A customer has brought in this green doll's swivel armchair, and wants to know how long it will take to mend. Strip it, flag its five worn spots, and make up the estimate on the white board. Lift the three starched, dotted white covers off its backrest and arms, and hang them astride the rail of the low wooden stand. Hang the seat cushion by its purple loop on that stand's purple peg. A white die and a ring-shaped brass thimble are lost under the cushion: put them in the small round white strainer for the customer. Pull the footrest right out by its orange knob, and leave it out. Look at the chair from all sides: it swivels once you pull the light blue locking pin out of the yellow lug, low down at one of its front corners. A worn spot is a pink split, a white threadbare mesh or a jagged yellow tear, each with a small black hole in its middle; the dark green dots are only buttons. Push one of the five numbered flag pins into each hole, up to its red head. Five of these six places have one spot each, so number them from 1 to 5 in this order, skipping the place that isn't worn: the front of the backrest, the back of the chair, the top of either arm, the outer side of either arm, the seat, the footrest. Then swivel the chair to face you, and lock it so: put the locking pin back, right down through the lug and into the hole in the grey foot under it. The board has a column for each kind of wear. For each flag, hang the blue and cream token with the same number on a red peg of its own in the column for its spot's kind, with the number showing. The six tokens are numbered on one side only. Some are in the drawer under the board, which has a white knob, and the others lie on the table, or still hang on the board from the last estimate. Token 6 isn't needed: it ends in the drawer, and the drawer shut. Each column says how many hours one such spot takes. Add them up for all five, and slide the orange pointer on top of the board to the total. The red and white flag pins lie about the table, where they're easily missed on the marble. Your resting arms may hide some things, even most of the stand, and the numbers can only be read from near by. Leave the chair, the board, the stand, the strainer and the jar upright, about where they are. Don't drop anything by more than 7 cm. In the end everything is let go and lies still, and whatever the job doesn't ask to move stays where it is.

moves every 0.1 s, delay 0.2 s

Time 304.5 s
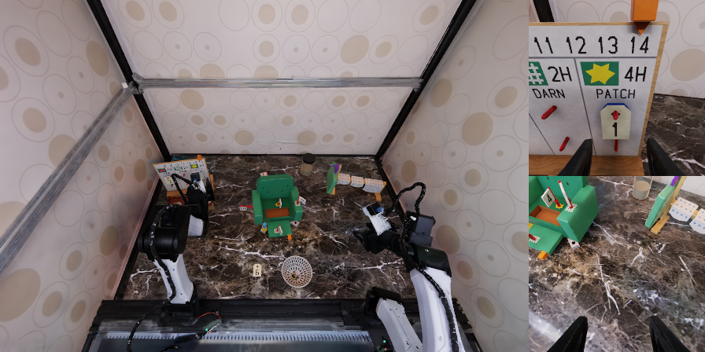C551 R585682336465567566588499547055 L432694399481514597598499519051

L497501509
L497502507
L498502507
L498502507
L498502507
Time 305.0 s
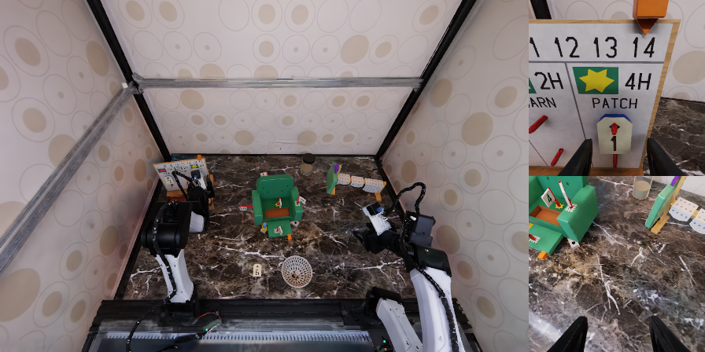C551 R585682336465567566588499547055 L431694403481513597598499520051

L499502504
L499502502
hold
hold
L499501501499502499460
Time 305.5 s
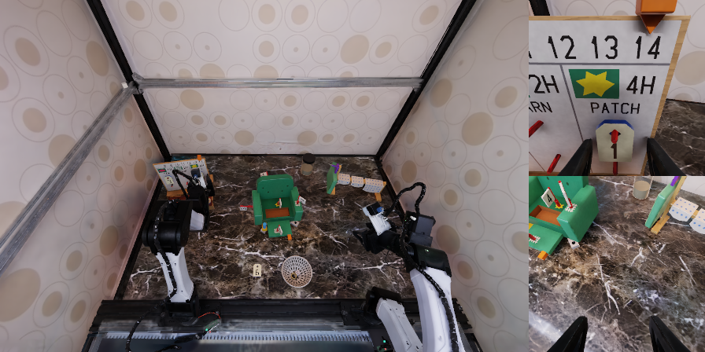C551 R585682336465567566588499547055 L431694404480513597598499520051

L499501501499502499460
L500500501500501500467
L502499500500501500472
L502499500500501500472
L502499500500501500472
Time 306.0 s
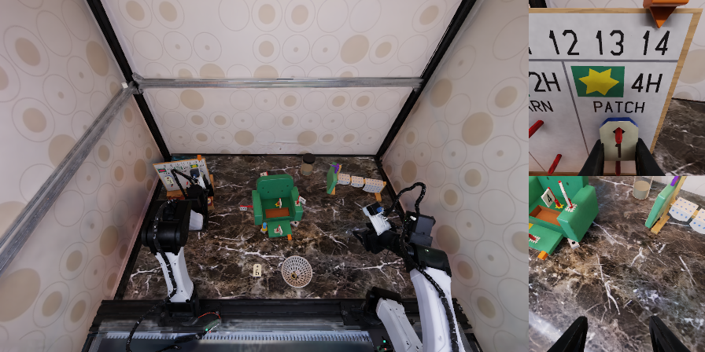C551 R585682336465567566588499547055 L430695404481514597598499519029

L502499500
L502499500
L502499500
hold
L502497496
L504495491501501500490
L502495476500503500490
L500494461498505501490
L482498463497506501490
L462503474497505502490
L446509485498502502490
L445517486498502502490
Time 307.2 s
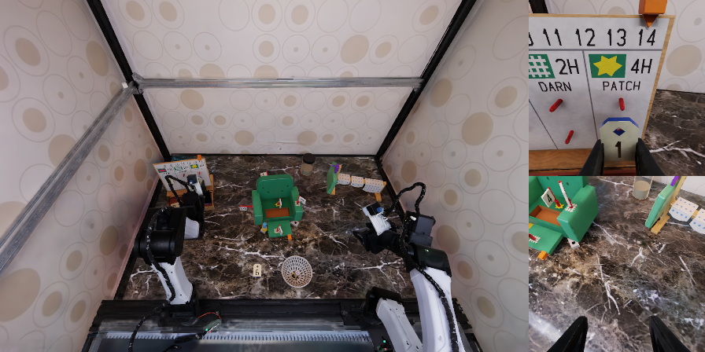C551 R585682336465567566588499547055 L426694395486516598599498514029

L453528487497503502490
L457537489496502501490
L468530497497501501490
L477517506499499502490
L488501511503500503490
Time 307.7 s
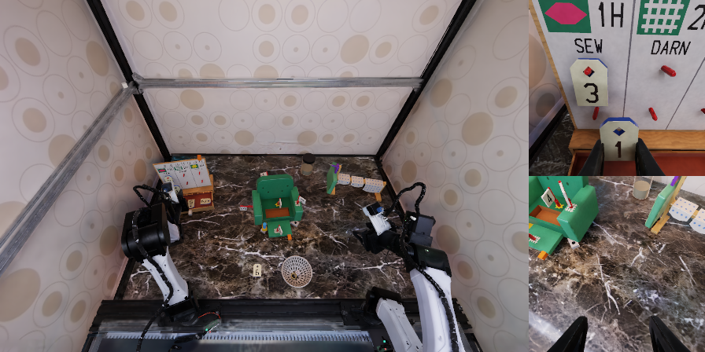C551 R585682336465567566588499547055 L403707389484525595598495518029

L494496511503500504490
L496497505502499503490
L497497502502499503490
L497499500501499503490
L497499500501499503490
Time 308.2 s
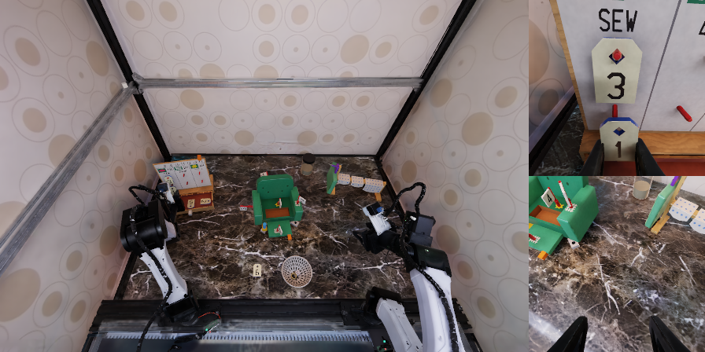C551 R585682336465567566588499547055 L400707392484524596598495517029

L498499500501499503490
L498499500501499503490
L497499500501498503490
L497498500501498502490
L497498500
L498499500
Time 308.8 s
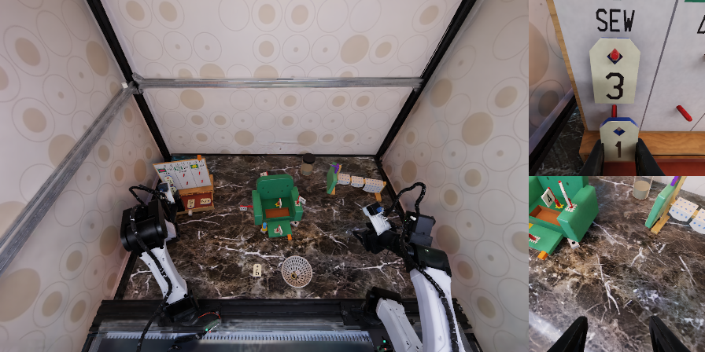C551 R585682336465567566588499547055 L400708393484523596598497517029

hold
hold
hold
hold
hold
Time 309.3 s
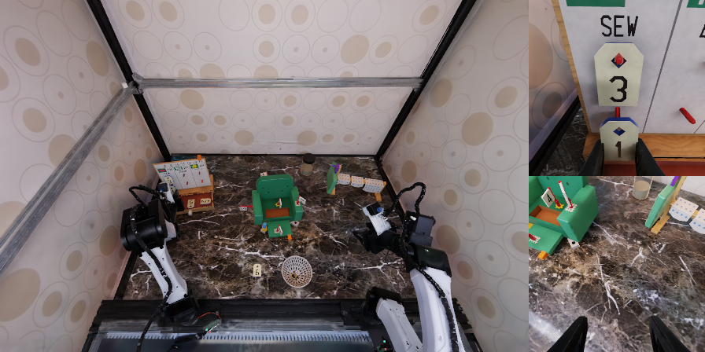C551 R585682336465567566588499547055 L399707393482522596598498518029

L500500500
L499500500
hold
L499500501
L499500502
L498500502
L498501502
L499503502500500500490
L500503502
L499502502
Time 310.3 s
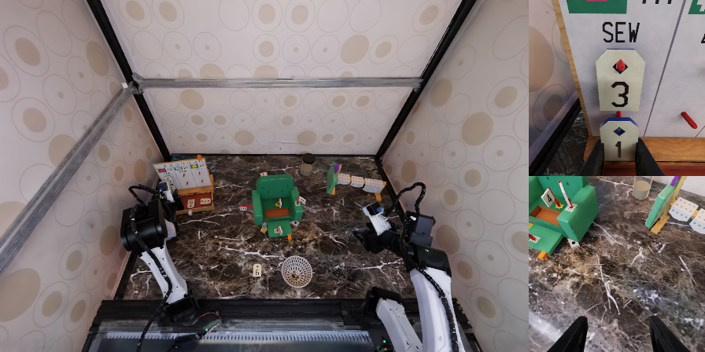C551 R585682336465567566588499547055 L399707393482521596598498519029

L499499502
L499498503
L499499502
L500499502
L500499502
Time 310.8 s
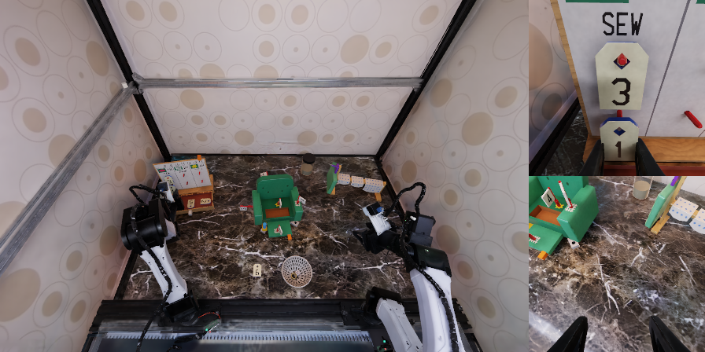C551 R585682336465567566588499547055 L398708394482522596598498519029

L500499503
L500500503
L500501503
L500500502
hold
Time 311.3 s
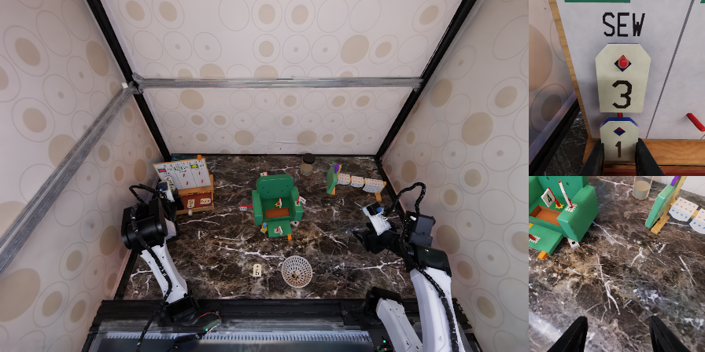C551 R585682336465567566588499547055 L398708395482522596598498518029

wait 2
L502499502
L503499502501501500490
L502499502
L501500502
L500500503
L500500504
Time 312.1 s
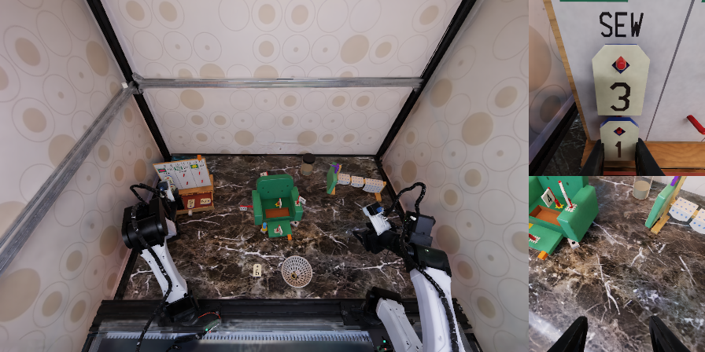C551 R585682336465567566588499547055 L398708395482521596598498518029

L500501505
L500501505
L500501504
hold
hold
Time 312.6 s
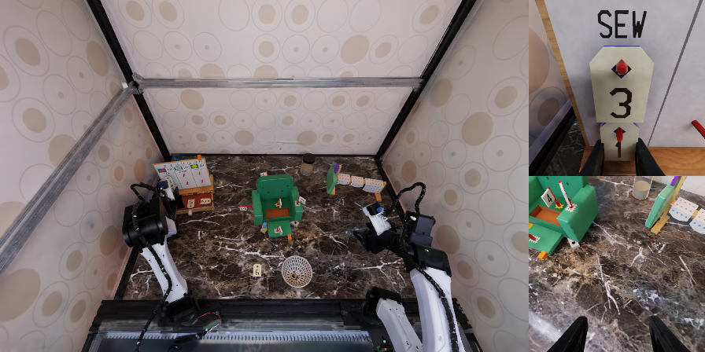C551 R585682336465567566588499547055 L398708397483521596598499518029

hold
hold
L501500500500501500514
L501500500500501500509
L501500500500501500508
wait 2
